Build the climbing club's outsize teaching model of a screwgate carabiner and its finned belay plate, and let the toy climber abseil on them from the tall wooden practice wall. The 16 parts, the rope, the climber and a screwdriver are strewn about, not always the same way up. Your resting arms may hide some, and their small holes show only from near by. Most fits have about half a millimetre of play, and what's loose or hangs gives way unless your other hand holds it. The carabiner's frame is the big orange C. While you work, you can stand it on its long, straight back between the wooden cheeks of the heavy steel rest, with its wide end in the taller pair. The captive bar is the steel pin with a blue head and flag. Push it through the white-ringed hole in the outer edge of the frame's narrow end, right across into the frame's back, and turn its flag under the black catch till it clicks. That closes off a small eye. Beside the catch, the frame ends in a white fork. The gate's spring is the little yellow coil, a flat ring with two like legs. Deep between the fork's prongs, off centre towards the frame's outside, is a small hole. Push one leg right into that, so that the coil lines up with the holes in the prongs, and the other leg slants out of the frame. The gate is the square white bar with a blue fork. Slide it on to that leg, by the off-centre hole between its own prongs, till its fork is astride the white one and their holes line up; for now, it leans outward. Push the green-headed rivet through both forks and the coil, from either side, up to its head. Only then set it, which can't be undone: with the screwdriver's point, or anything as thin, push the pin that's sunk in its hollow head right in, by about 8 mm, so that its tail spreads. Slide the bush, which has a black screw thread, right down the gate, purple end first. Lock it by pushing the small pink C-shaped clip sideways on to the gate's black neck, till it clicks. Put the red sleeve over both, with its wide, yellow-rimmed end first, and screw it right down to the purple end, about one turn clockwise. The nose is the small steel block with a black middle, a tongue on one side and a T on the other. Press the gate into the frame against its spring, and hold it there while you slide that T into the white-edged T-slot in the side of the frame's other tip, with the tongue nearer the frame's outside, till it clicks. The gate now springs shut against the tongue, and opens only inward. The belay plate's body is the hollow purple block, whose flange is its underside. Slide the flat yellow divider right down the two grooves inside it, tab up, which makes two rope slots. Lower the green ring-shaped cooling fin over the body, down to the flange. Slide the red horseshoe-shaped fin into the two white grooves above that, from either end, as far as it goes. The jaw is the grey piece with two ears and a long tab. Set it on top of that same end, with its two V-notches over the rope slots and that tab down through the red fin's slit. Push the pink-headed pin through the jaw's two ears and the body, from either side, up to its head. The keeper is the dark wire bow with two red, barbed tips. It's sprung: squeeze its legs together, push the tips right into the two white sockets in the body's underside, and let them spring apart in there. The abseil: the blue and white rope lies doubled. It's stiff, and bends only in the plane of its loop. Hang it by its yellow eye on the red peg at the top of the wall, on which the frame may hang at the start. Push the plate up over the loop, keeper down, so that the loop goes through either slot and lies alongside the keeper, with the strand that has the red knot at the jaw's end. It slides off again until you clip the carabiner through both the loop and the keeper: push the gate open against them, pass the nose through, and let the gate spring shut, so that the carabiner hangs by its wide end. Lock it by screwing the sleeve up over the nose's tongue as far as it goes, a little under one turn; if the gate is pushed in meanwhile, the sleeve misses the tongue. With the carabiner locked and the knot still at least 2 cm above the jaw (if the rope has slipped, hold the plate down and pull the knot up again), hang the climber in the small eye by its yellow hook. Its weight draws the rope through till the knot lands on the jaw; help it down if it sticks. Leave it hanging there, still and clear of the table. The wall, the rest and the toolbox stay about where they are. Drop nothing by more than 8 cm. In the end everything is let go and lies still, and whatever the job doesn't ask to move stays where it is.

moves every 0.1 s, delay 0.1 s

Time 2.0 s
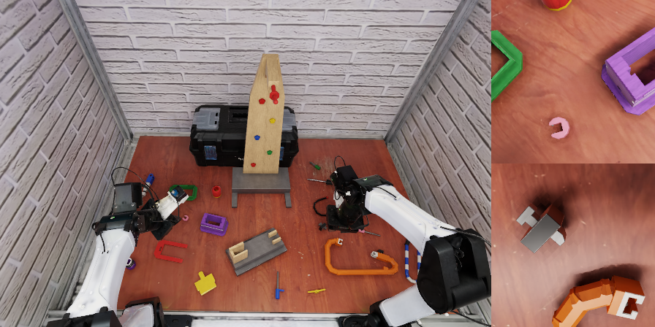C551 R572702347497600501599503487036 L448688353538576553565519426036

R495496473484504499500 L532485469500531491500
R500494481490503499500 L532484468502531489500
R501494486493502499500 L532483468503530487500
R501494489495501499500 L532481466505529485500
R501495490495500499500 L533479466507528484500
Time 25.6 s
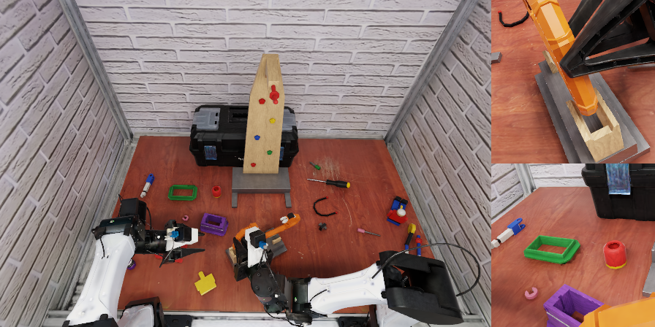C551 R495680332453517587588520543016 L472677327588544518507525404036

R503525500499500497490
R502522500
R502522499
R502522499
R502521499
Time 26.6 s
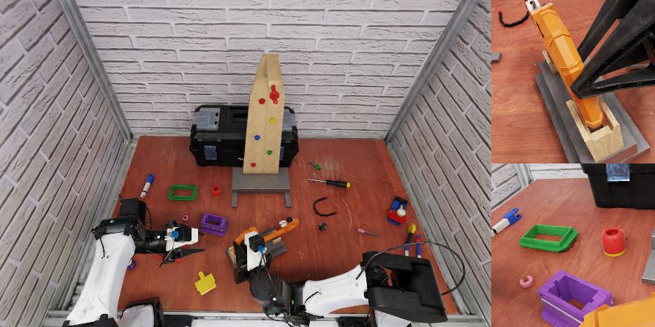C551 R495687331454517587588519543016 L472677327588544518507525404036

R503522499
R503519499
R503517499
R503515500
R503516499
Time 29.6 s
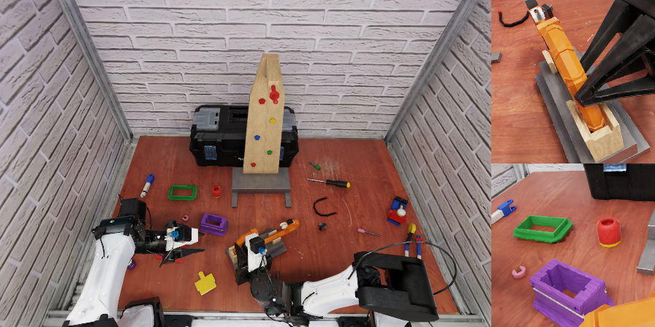C551 R496690332454518587588518543016 L472677327588544518507525404036

R500500500
R500502500
R500504500
R500505500
R500506500
R500506500
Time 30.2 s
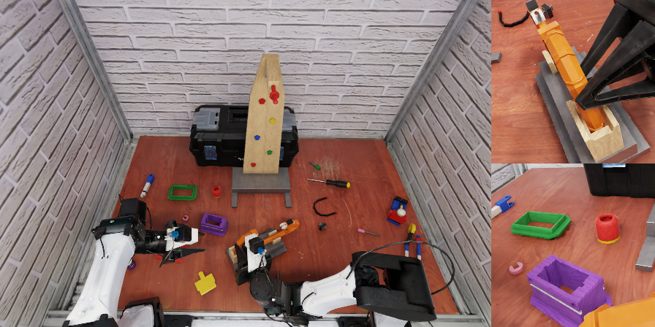C551 R496692332454519587589517543016 L472677327588544518507525404036

R501504500
R501502499
R501502499
R501502500
R501502500
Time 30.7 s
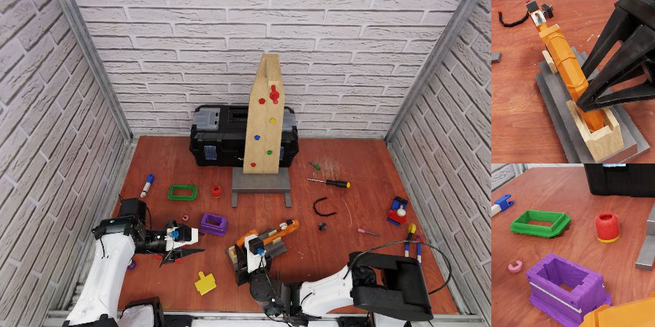C551 R496692332454518587589517543016 L472677327588544518507525404036

R501502500
R501502500
R501502500
R501502500
R500502500
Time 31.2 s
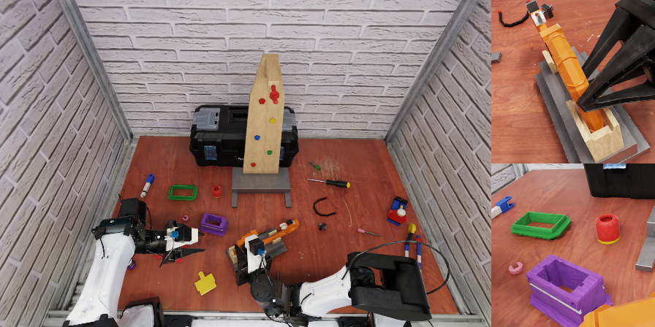C551 R496692332454517587588517543016 L472677327588544518507525404036

R500502500
R500502500
R500502500
R500502500
R500502500
R500502500499500500521
R500502500499500500521
R500502500500500500518
hold
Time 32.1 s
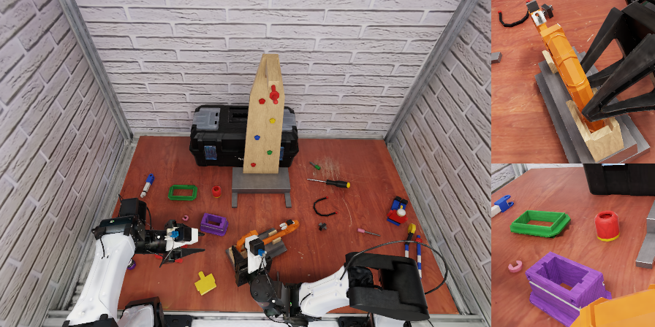C551 R496693332454518587589518543036 L472677327588544518507525404036

R500497500
R500496500
R500496500
R500496500
R499496500
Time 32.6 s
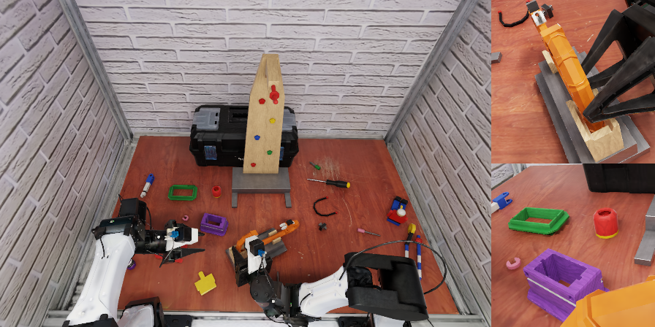C551 R496694332454518587589517543036 L472677327588544518507525404036

R499496500
R500496500
R500497500
R500497500
R500498500
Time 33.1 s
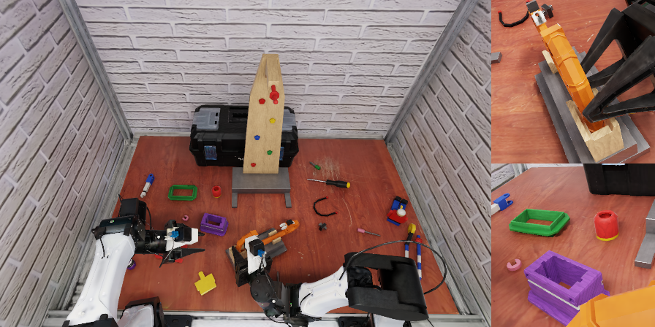C551 R496693332454518587589517543036 L472677327588544518507525404036

R500498500
R500498500
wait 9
R507498487500499498500 L507502505494499498500
R514496474500499496500 L514503510487498496500
R517496471501499495500 L516504512485497496500
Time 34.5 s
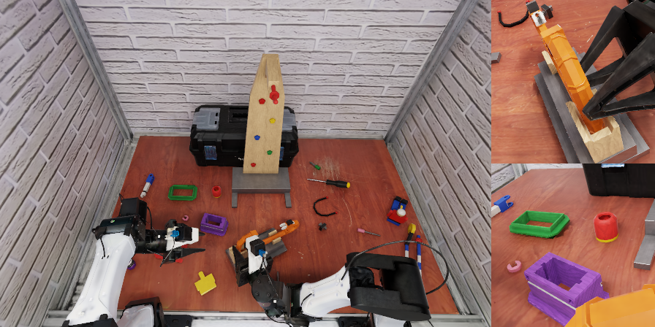C551 R497692331454518587588517544036 L474677327588544517507523403036

R514499474502497488500 L518506517482495495500
R514506483504496481500 L520507520479493494500
R513511488505495475495 L521508521477493494500
R511513489506493471495 L520508521478493495500
R509514489507491469500 L518506521480494496500
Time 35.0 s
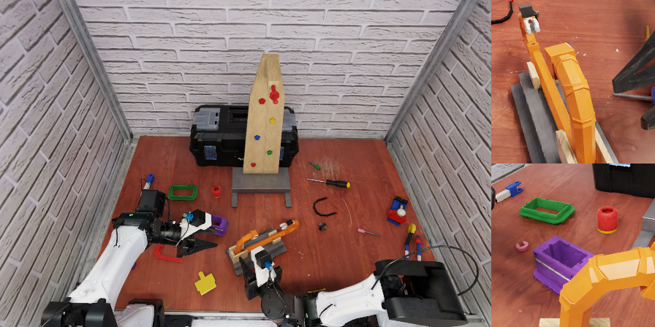C551 R501689322451521585587505549033 L481679331590542508510498401036

R509515489507490468500 L518504519482494496500
R508515487506488468500 L517502519484495496500
R507515487506488468500 L516499519486495496500
R507515487506487468500 L516499520487496497500
R506514487506487469500 L516497520487496497500
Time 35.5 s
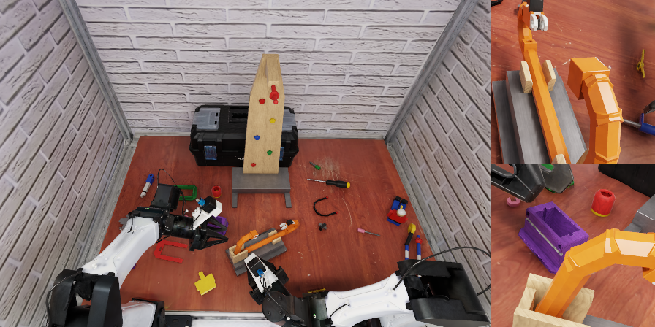C551 R505691320450530581578474557031 L488683336591541502515472405036

R505512487505486470500 L517496519488497497500
R504509486505486471500 L517497518488497496500
R503507486505486471500 L517498518488497496500
R503506486505485472500 L517497518487498496500
R504507487505485472500 L518496518487498496500
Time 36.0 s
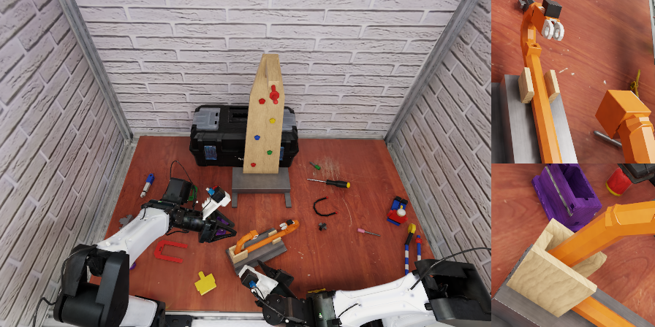C551 R508694316451542576556448565031 L494685341592540497517453413036

R505507487505485472500 L519495518487498496500
R504507487505484472500 L520497517485498497500
R504506486504484472500 L521498518484499497500
R505506487504484472500 L523498520482499497500
R506505486504484472500 L524499520481499497500
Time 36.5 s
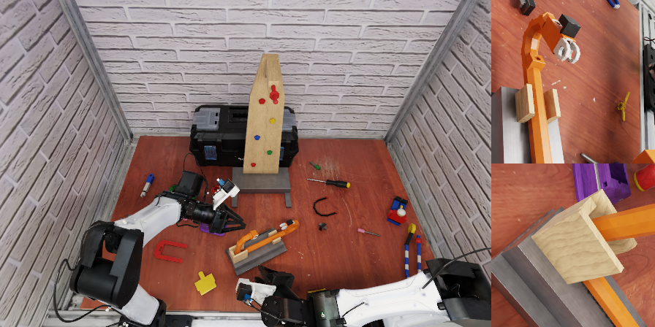C551 R510696313453553571526432568031 L500687346592538491519436426036

R507505486504483473500 L525500520479499498500
R508505486503483473500 L526500520477499498500
R508505487503483473500 L527501520476499499500
R508505487503483473500 L527502519474499500500
R508505486502482473500 L519500512481499500500
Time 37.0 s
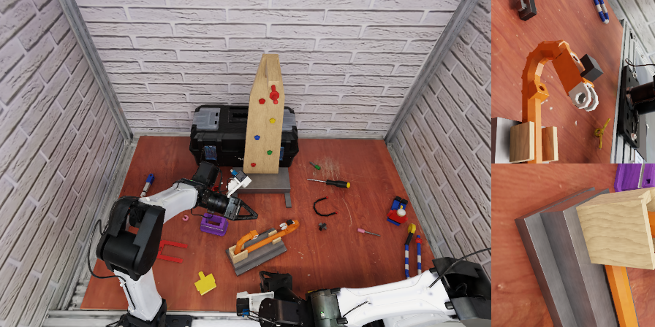C551 R512697310458563565493426567031 L510689354592534482520418447036

R509507486502482472500 L510498506488499499500
R509507486502482472500 L503497500494500499500
R510509486501481472500 L502497500497500498500
R511511486501481471500 L502497501
R512512486501481471500 L502498502
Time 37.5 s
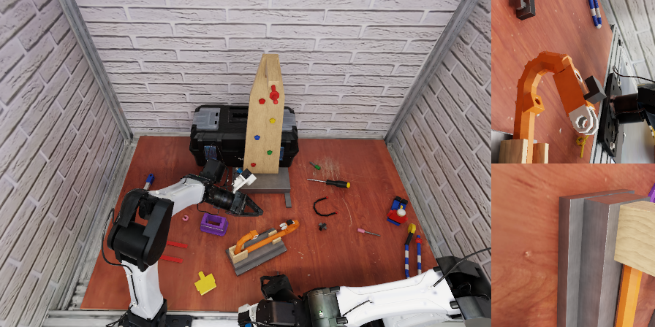C551 R514697306464572559461431560031 L513689356592532479522411459036

R512511486500481471500 L502498502
R512510486500481471500 L502499502
R513510486499480471500 L502500502
R514510486499480471500 L501500502
R515510486499480471500
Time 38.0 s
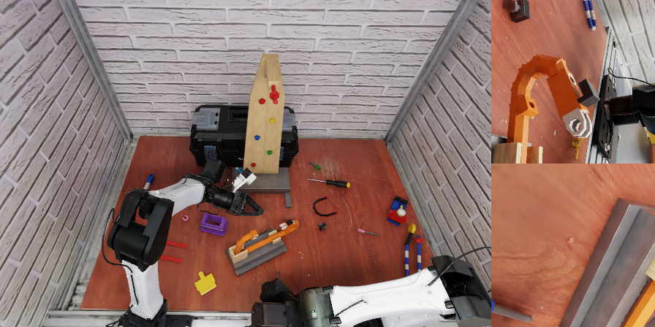C551 R516699303473580553432445549031 L513688356593531478520411459036

R515510486498480471500
R515510485498480471500
R516509486497480471500
R516509486497480472500
R517508487496481472500
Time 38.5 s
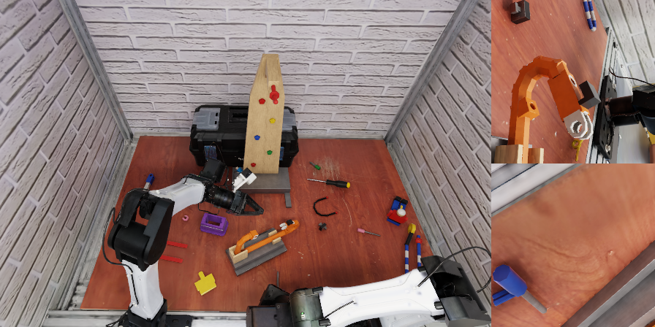C551 R518700299484587547412466533031 L513688356593531478520411459036

R516507488497484476500
R516507488496485476500
R517507488496484476500
R516507490496486478500
R515505492497489482500
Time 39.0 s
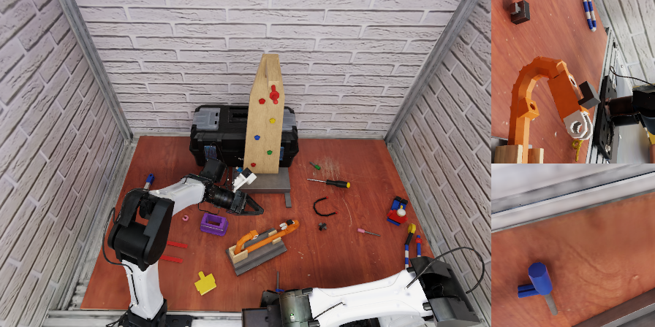C551 R520702296494591542403486518031 L513688356593531478520411459036

R514504493498493486500
R512503494499495489500
R511503495499497490500
R510503496499497491500
R510503496499498491500
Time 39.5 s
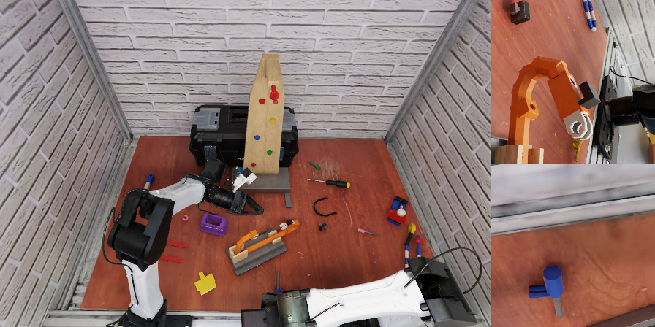C551 R521702295497591540401492512031 L513688356593531478520411459036

R509503497500498492500
R507502497500499494500
R505501499500499496500
R503500500
hold
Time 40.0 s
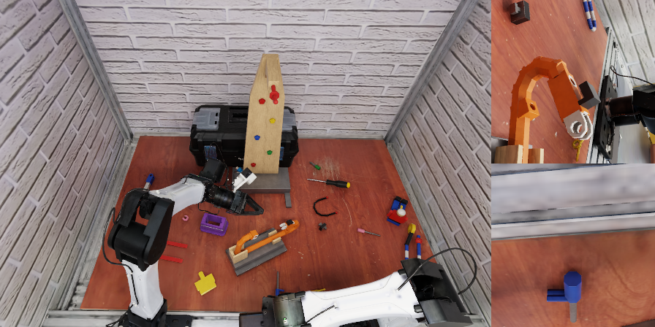C551 R523703294503592540400499510031 L513688356593531478520411459036

hold
hold
hold
R500513508
R500524515501501501500
R501532518
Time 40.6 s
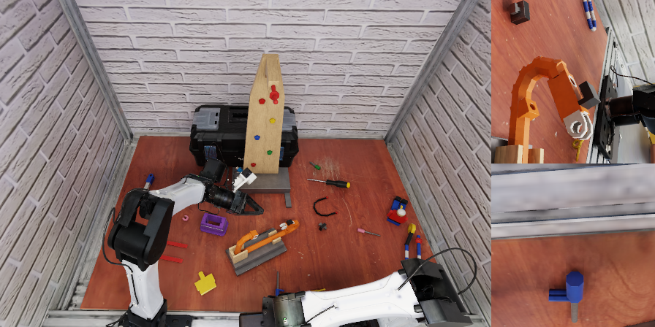C551 R523704294504592540400500509031 L513688356593531478520411459036

R501526515
R497521512
R495518511501500504500
R498519511
R500519511
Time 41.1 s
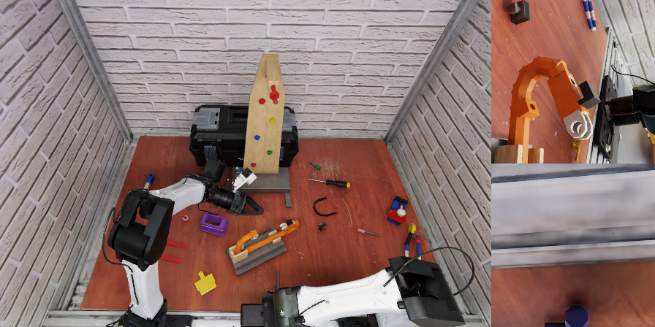C551 R524712299504592540401500510031 L513688356593531478520411459036

R499513508
R499511507
R500511506
R502513507
R503513507
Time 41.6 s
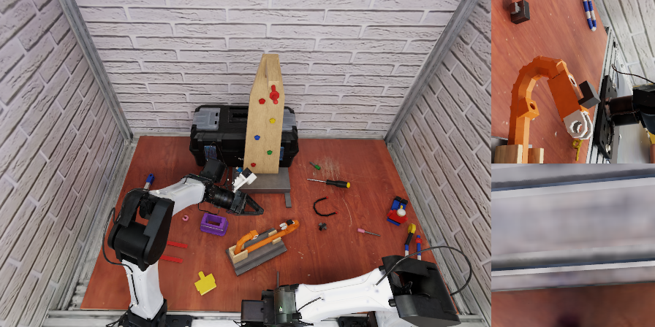C551 R523716301503592540400499510031 L513688356593531478520411459036

R502513508
R502510507
R502508505
R502506504
R503505504
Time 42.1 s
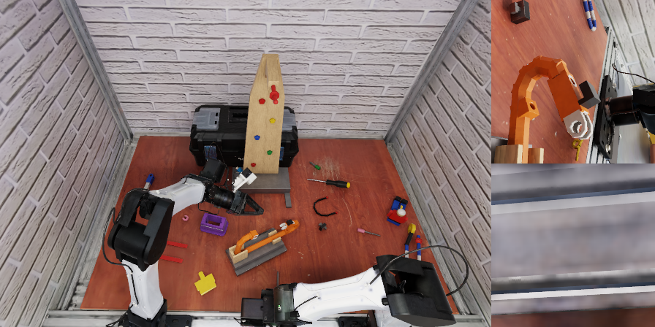C551 R523719302503592540400499510031 L513688356593531478520411459036

R504505504
R504505504
R504504503
R501502502
hold
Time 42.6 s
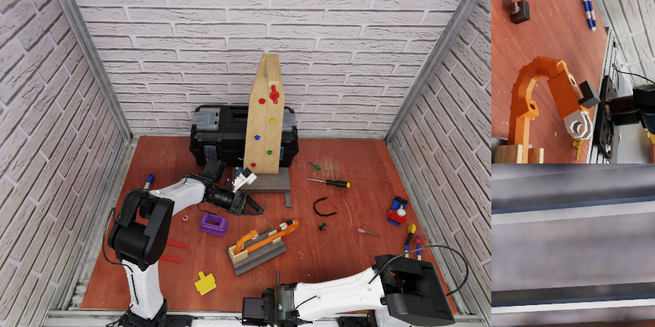C551 R524720302503592540401499510031 L513688356593531478520411459036

hold
hold
R501500501500501499495
R501500500500501499495
R501500500500500499492
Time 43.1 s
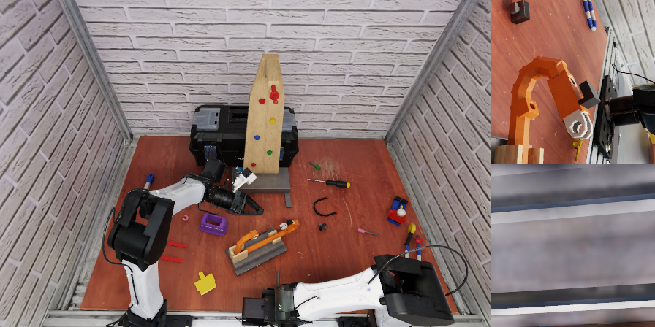C551 R524720303503591540401499510028 L513688356593531478520411459036

R500498500500500500492
R500498500500500500492
R500498500500500500492
R500498500500500500492
R500498500500500500493
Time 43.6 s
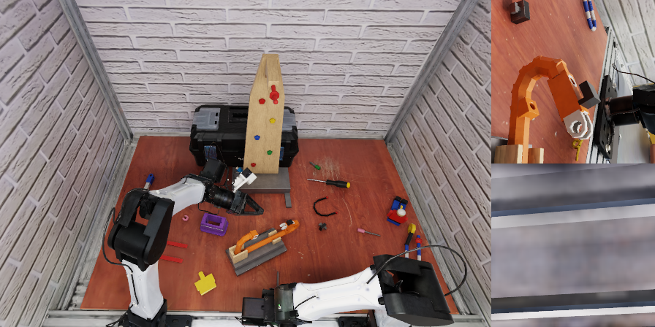C551 R524720303503591541401499510014 L513688356593531478520411459036

R499498500500500500495
R499498500500500501495
R498498500500500501495
R498498500500500501506
R498498500
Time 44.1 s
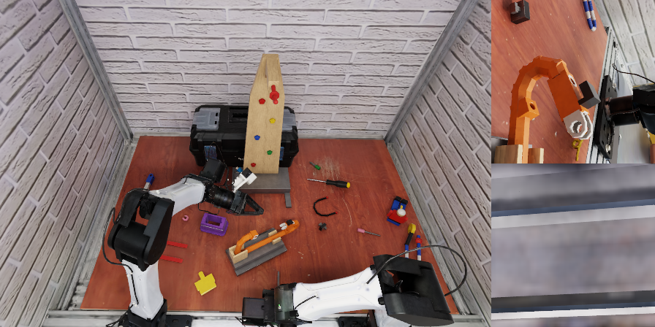C551 R525720303504591540401500510011 L513688356593531478520411459036

R498498500
R498499500
R498499500
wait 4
R500480500
R500461500500501501500
R502461502501508506500
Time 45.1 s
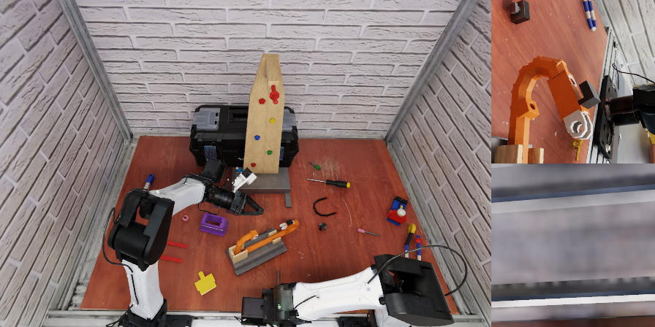C551 R524718303503591540401499510011 L513688356593531478520411459036

R507472504502514510500
R514490506503519510500
R515499507503522511500
R514501508503524512500
R510499509504524515500
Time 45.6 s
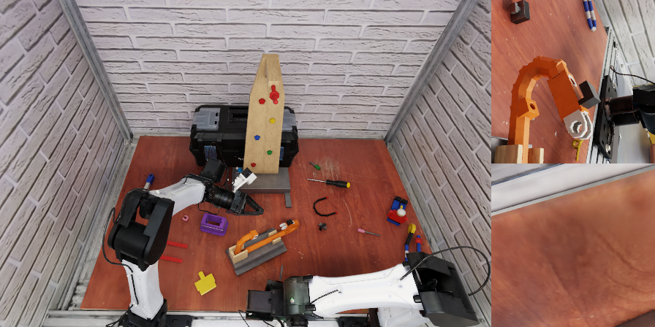C551 R524708304498590543405485527012 L513688356593531478520411459036

R506496510504525517500
R505496511504525518500
R504495512504525518500
R505495513504525518500
R505494513504525518500
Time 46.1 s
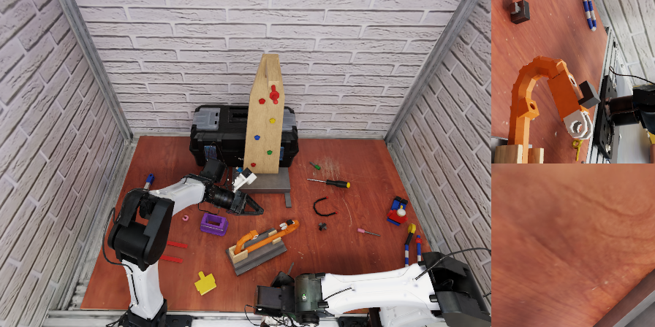C551 R527705308494588548421467551012 L513688356593531478520411459036

R505494514504525518500
R504494514504525518500
R504494515504525518500
R504493515504525518500
R505492516504525518500
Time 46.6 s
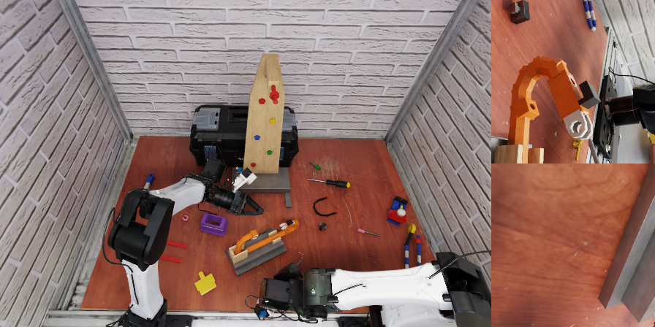C551 R530702313492584553446452569012 L513688356593531478520411459036

R505491516504525519500
R506491517504525519500
R506490517504525519500
R505490517505525518500
R505490517505525518500
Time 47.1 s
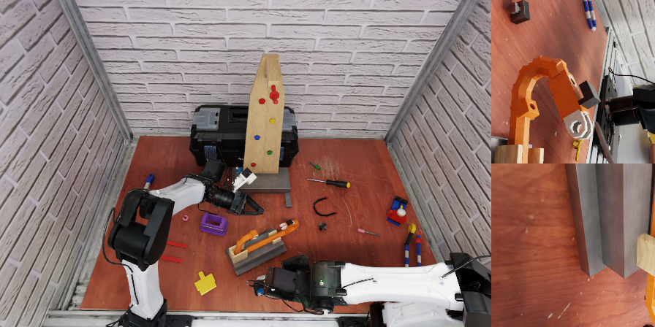C551 R532697318493581559479441578012 L513688356593531478520411459036

R505489518505525518500
R505486519505525519500
R505484519506525520500
R504482519506525520500
R503480519506525520500
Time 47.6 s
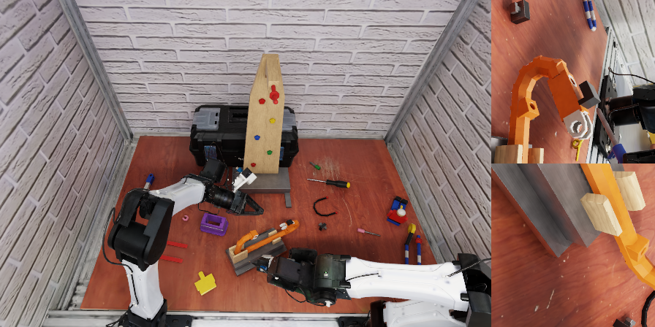C551 R536694324496577564512437577012 L513688356593531478520411459036

R503480520506525520500
R504480520507525520500
R505481520507525520500
R505480519507525520500
R506480519507525520500
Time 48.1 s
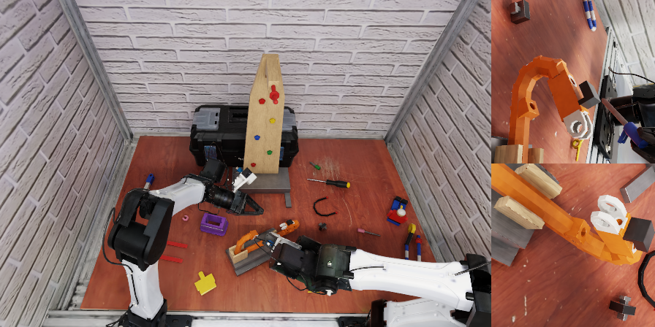C551 R539689331501574568546439565012 L513688356593531478520411459036

R506480519507525520500
R506480519507525520500
R506480519508525520500
R506481519508525519500
R507483519508525519500
